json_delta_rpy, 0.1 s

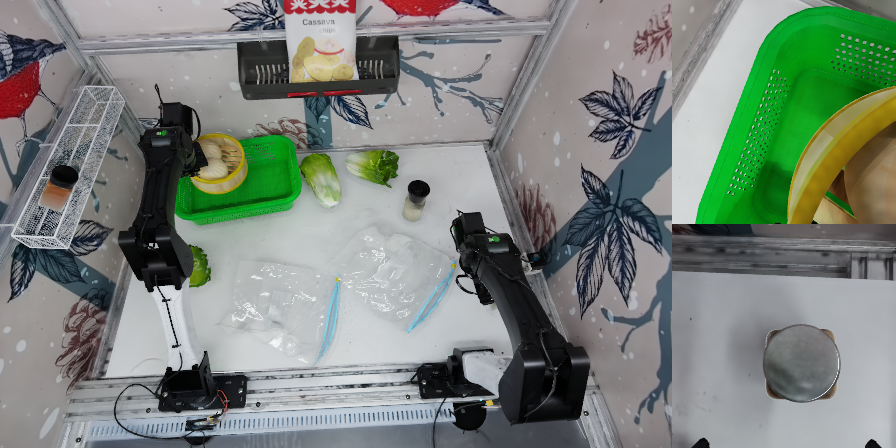R 193 -397 136, 8 -55 -83, -100 -6 -6, 70. L 539 370 193, 44 29 -85, 46 -88 -6, 9. Camera -141 -18 969, 53 -1 -85, -4 -100 -2

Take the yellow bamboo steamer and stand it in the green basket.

{"right": {"position": {"x": 0.0, "y": -0.4, "z": 0.2}, "rotation": {"roll": 0.0, "pitch": 0.0, "yaw": -0.2}, "grip": 0.77}, "left": {"position": {"x": 1.2, "y": 2.4, "z": -0.6}, "rotation": {"roll": 0.2, "pitch": 0.0, "yaw": 0.3}, "grip": 0.00}}
